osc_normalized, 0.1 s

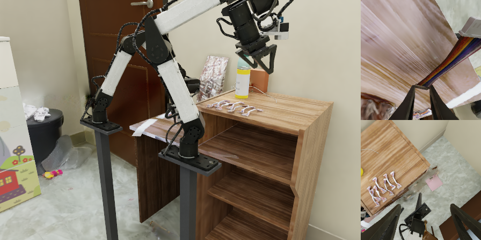R 135 -416 394, 37 -31 -88, -64 -77 0, 94. L 309 54 55, 2 2 -100, -75 67 0, 27. Camera -644 -741 523, 73 59 -35, 63 -77 0

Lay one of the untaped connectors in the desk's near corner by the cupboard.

[0.000, 0.000, 0.000, 0.000, 0.000, 0.000, -1.00, 0.008, -0.048, -0.005, -0.027, -0.054, -0.092, 0.50]
